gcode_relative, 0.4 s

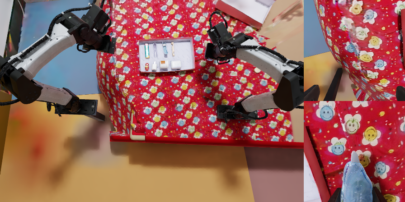R 275 -264 96, 35 0 -93, -12 -99 -5, 39. L 248 245 178, 25 -8 -96, -15 -99 5, 93. Camera -161 10 917, 22 1 -98, 4 -100 -1

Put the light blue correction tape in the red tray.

T1 G91 G1 X12.0 Y66.3 Z-8.4 A-0.5 B0.4 C7.5 S0.0
T2 G91 G1 X-0.3 Y1.5 Z0.8 A-0.2 B0.0 C0.3 S94.0
